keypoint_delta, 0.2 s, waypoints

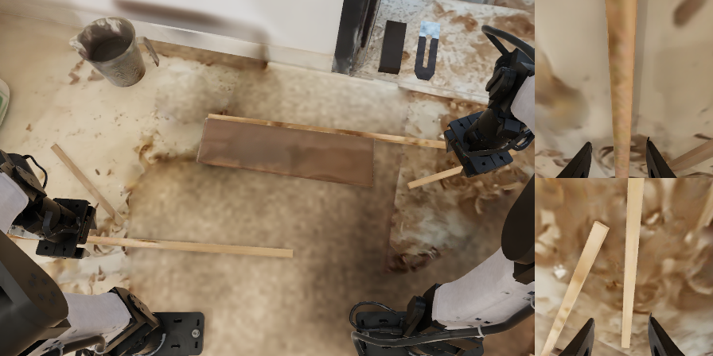R 332 664 311, 3 100 6, 32 5 -95, 46. L -375 697 174, 0 100 -1, 8 1 100, 47. Camera 704, -4 92 39, 100 5 0

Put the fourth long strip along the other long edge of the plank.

R505502500498499507500501498 L500500500500500496500500504
